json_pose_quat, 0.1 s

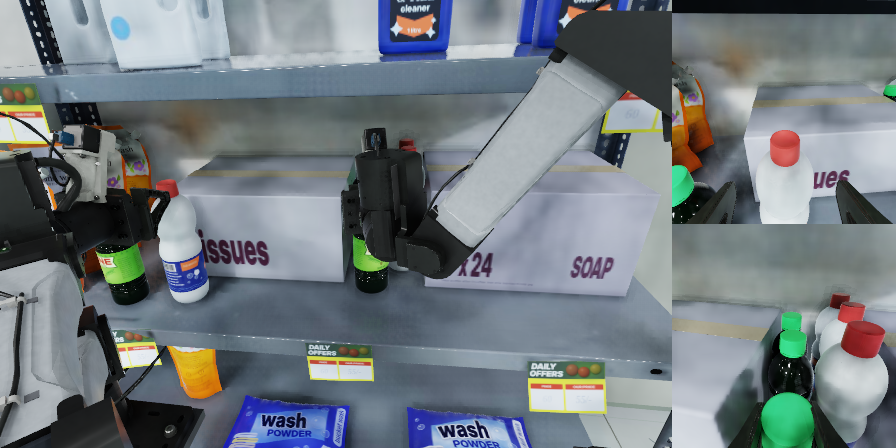R 340 23 179, 98 18 -8, 18 -98 4, 31. L 220 346 215, 100 -8 -5, -8 -100 0, 70. Camera -250 -13 410, 89 15 -43, 14 -99 -4
{"right": {"position": [0.340, 0.023, 0.179], "rotation": [0.047, -0.729, -0.079, -0.678], "gripper": 0.031}, "left": {"position": [0.220, 0.346, 0.215], "rotation": [0.028, 0.726, -0.029, 0.687], "gripper": 0.070}}

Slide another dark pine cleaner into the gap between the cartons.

{"right": {"position": [0.362, 0.038, 0.202], "rotation": [0.079, -0.715, -0.073, -0.691], "gripper": 0.000}}
